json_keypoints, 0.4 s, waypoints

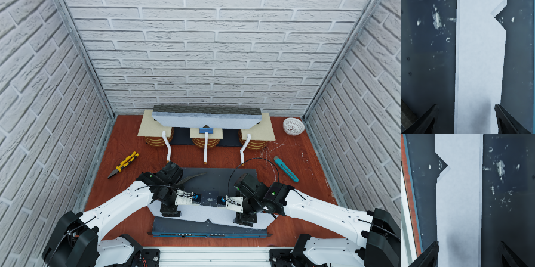R 146 -82 90, 10 35 -93, 99 -11 7, 70. L 172 135 84, 5 -34 -94, -99 9 -8, 70. Camera -118 64 890, 63 -1 -78, 0 -100 1
{"right": {"points": [133.9, -123.7, 201.2, 101.7, -76.7, 86.5, 190.8, -86.4, 92.7]}, "left": {"points": [166.6, 175.9, 196.4, 127.8, 139.4, 79.9, 216.7, 131.5, 87.2]}}

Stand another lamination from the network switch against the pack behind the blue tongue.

{"right": {"points": [125.7, -127.2, 186.2, 89.8, -80.9, 72.3, 178.4, -90.7, 75.4]}, "left": {"points": [156.7, 175.9, 186.3, 114.1, 139.0, 71.3, 202.7, 129.6, 76.1]}}
